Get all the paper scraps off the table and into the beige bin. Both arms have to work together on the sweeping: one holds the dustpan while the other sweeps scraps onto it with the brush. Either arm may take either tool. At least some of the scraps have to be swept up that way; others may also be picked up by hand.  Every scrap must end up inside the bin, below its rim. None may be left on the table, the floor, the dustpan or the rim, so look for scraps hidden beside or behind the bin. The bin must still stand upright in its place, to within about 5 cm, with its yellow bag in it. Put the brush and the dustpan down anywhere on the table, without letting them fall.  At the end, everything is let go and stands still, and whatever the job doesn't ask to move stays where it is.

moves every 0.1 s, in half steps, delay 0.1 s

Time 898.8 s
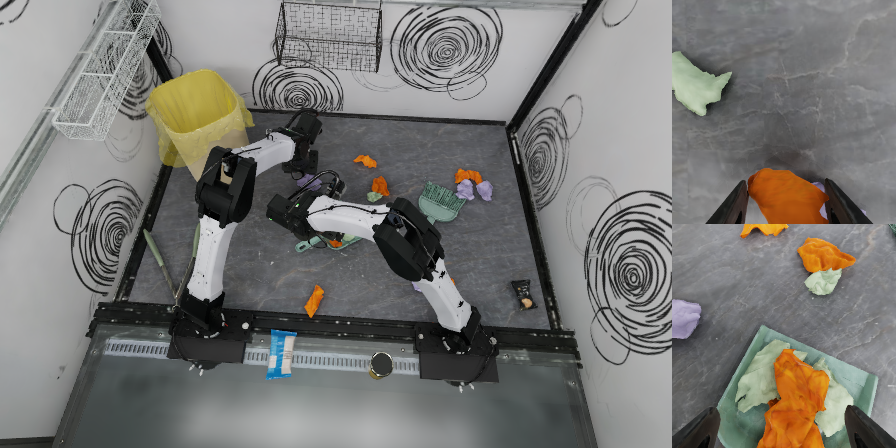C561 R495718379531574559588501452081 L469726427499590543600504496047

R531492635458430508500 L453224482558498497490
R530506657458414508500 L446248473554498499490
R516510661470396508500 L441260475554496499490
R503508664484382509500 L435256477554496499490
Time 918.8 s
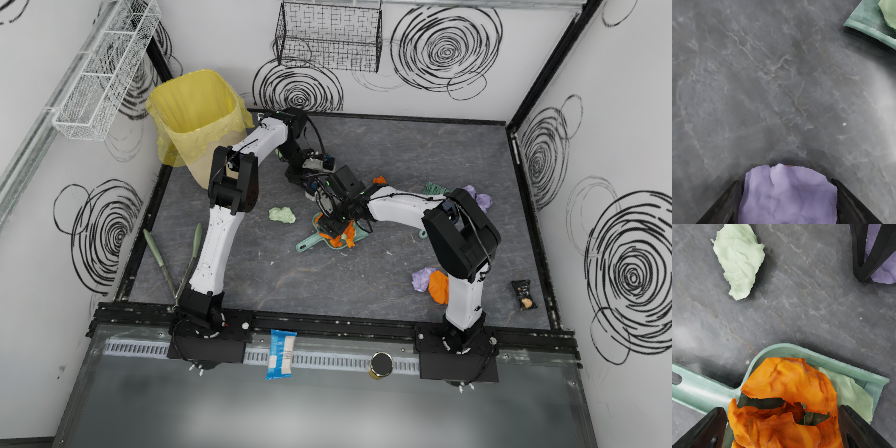C561 R490725377458587527554500584072 L479736417541590487472499404054

R513482485494500494500 L500502498500500500460
R510446497498502500500 L501496488494500498460
R509416510504504506500 L503488476490500499490
R545404522511514511500 L517438477489496491490
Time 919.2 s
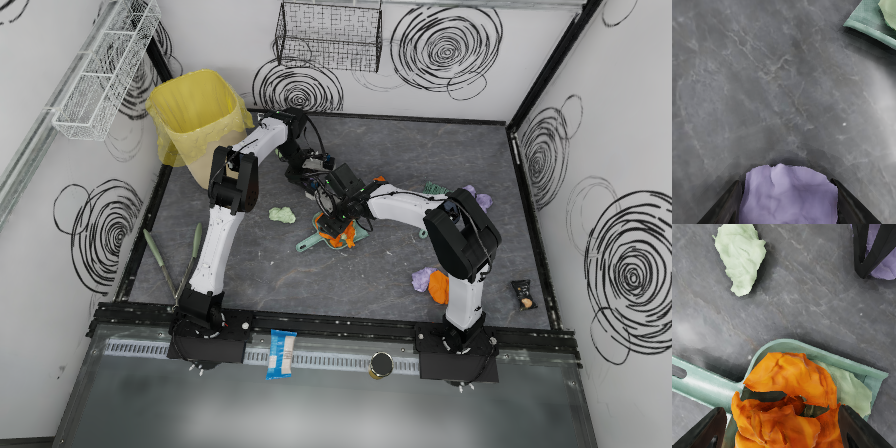C561 R491723377460588525554500584072 L479736417541590487472499404054

R586410528513522515500 L533390480491490480490
R643444521511532515500 L522338491495472474490
R675478509507536514500 L511296509502454468490
R683494506509538512500 L487262511508434468490
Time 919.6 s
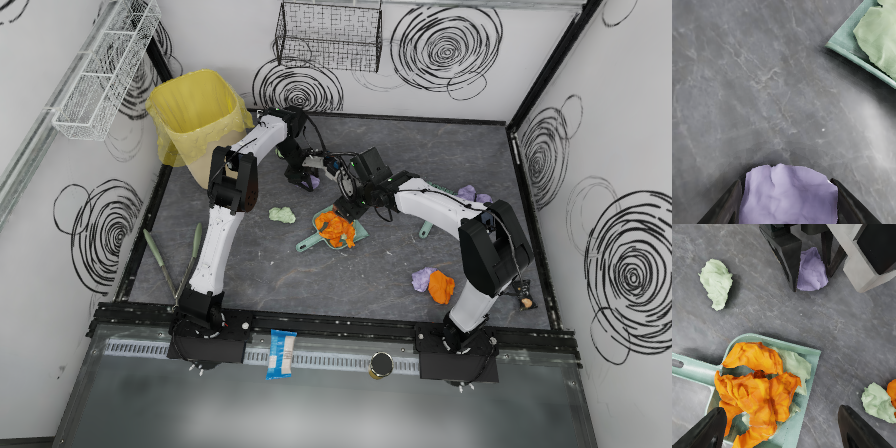C561 R506709382457582537565500576072 L479730414543589484479493403054

R675488513515536513500 L466246508508420468490
R669480519521534513500 L450248505511408471490
R669478521525534513500 L446258505513402473490
R669480523525534511500 L444270501515398475490
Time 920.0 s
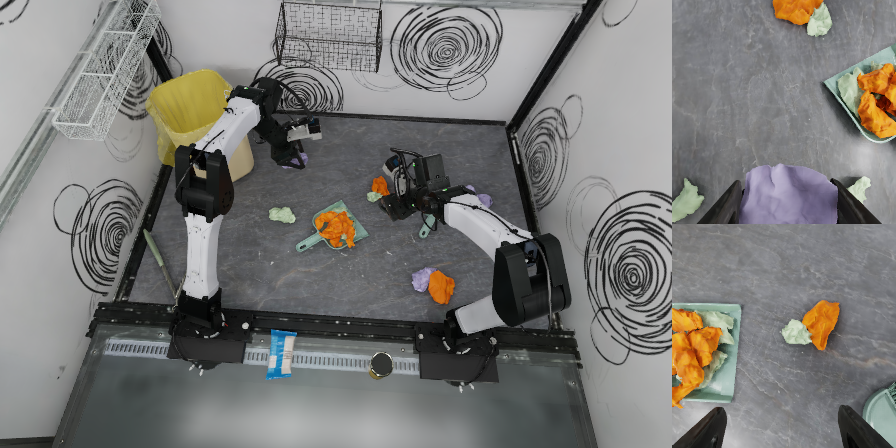C561 R538707385464577552583501556072 L471700415552585505517495402054

R669480523526534509500 L438274501517396477490
R665484521524532505500 L427276512525398477490
R661488516522532503500 L415276520531402476490
R623492510516524501500 L386292542539408476490
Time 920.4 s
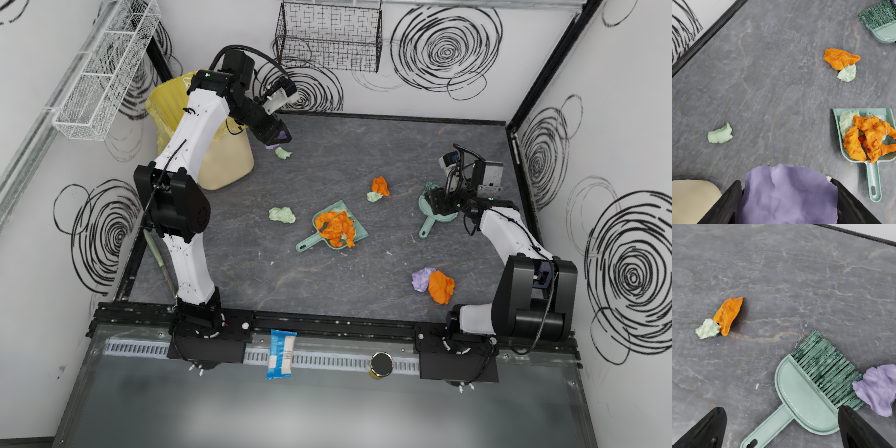C561 R569704390476569568595501532072 L461673414548581533561496421054

R586498505512516501500 L365304553543414478490
R538506502506504500500 L341344558543426480490
R512510501 L333368567543436484490
R500512500 L339410565538452490490
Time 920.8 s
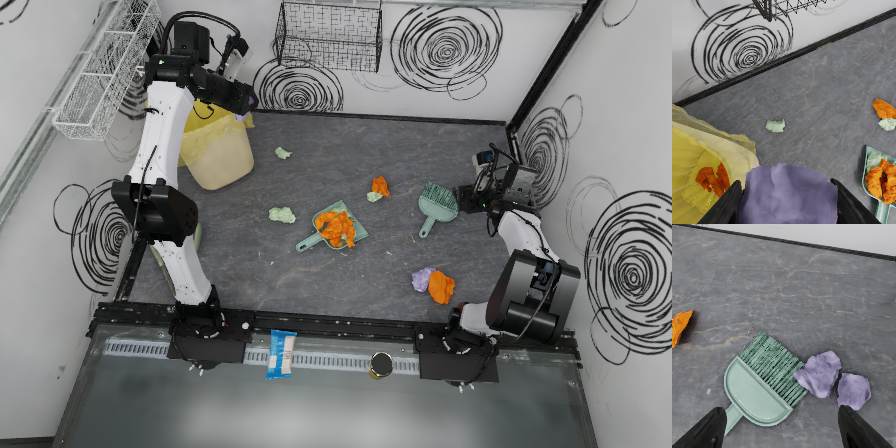C561 R585703391484565574598500520072 L434655424531573561590497458054

R498510500 L353434566536462496490
R496510500 L387492556522478503490
R496510498 L416540542508490508490
R496510498 L455544528502498506490
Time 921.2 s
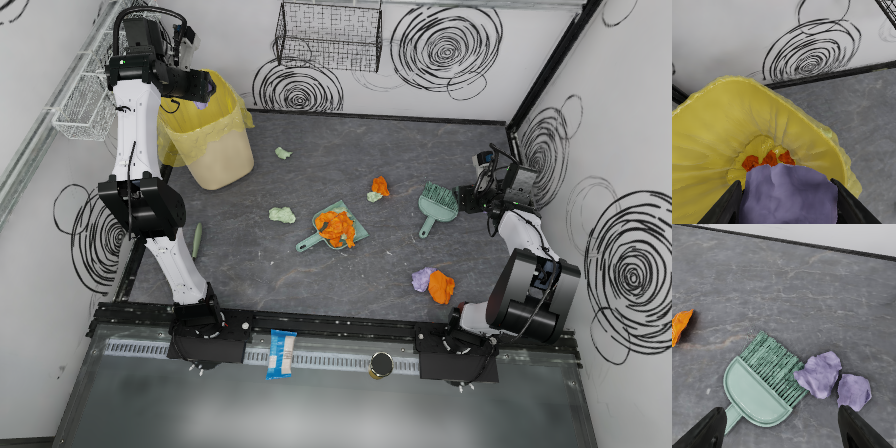C561 R585703391484565574598500521072 L413657430520571568597497475054

R496512498 L485530523504504506490
R496512496 L499488522514506505490
R496510496 L503460518520504505490
R496506498 L503444518524504505490
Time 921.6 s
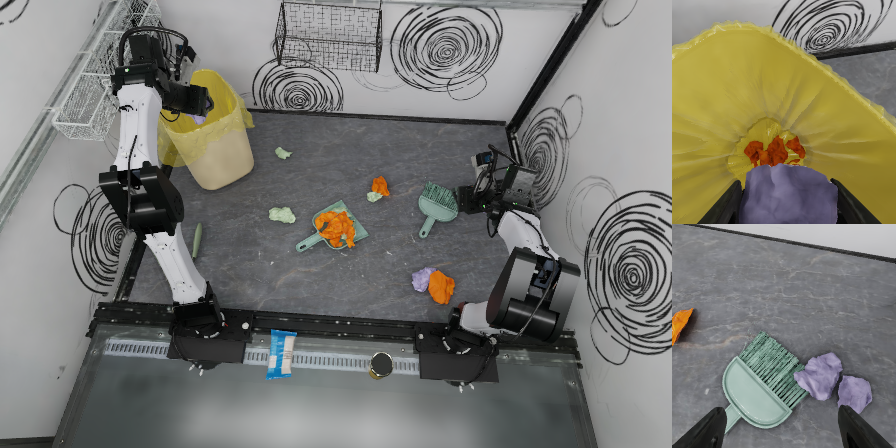C561 R584704391484565574598499522072 L409670431519577561597495476054

R498502500 L503444516522504505490
L503446514522504505490
L503446514522502505490
L503448512520502503490
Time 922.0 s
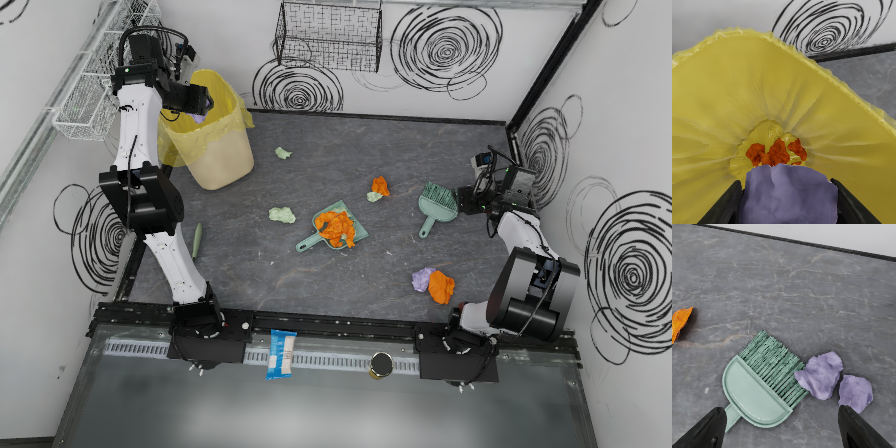C561 R584704391484565574598499522072 L408669432519576562597496475054

L504454506516502503490
L506460500512502501490
L506464496510502501490
L506470496508502500490
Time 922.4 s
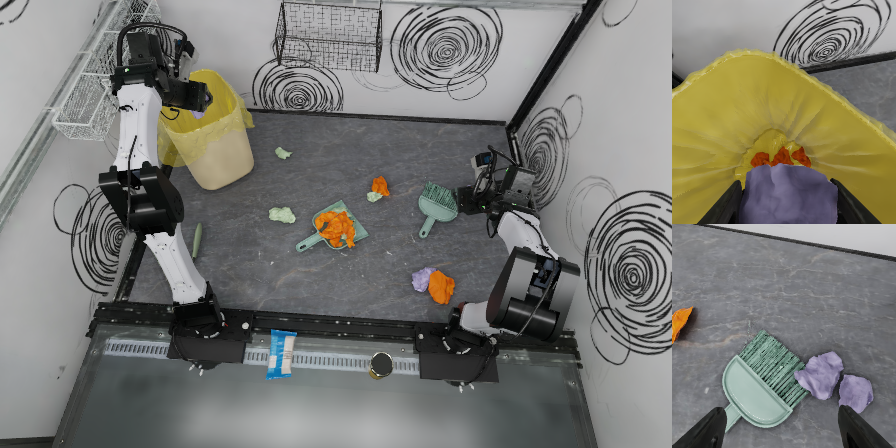C561 R584704391484565574598499522072 L408667434518573566597499475054

L506480498
L506494500
L504502502
L504504502
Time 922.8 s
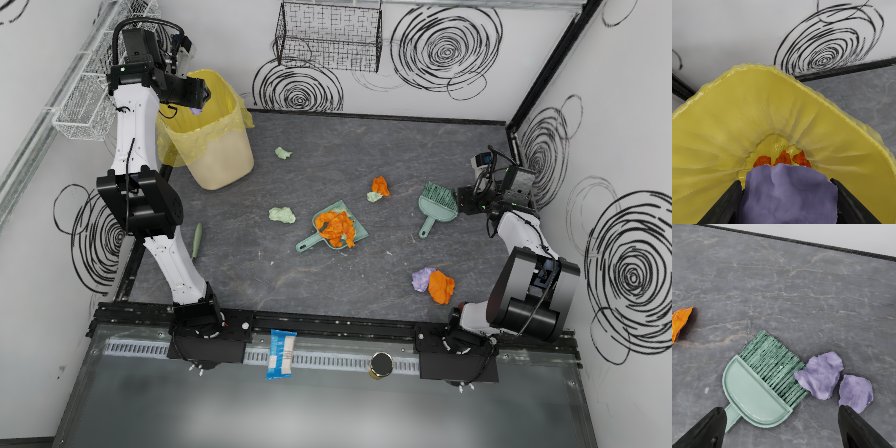C561 R584704391484565574598499522072 L408663433518571568597500475054

L502506502
L502508500
L500510500
L500510500
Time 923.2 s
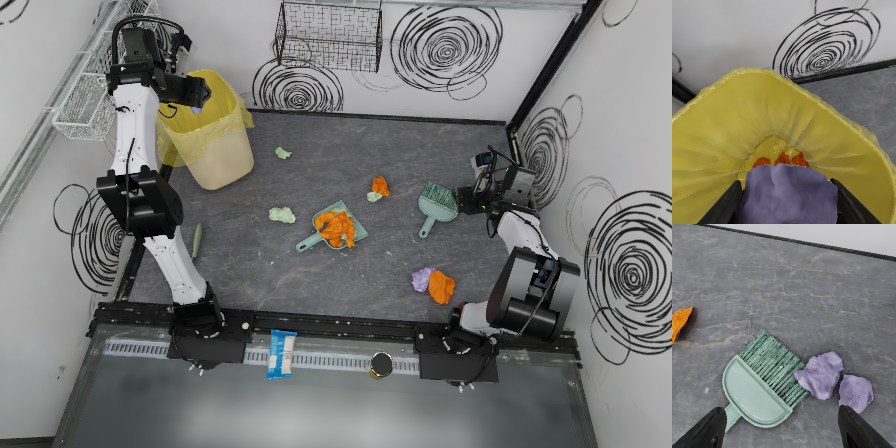C561 R584704391484565574598499522072 L409662433519570569597500474054

L500510500
L500510500
L500510500
L500510500
L500510500
L500510500
L500510500496498500537
L500508502498498498537
L506486498504498496531
L508462496510496493500
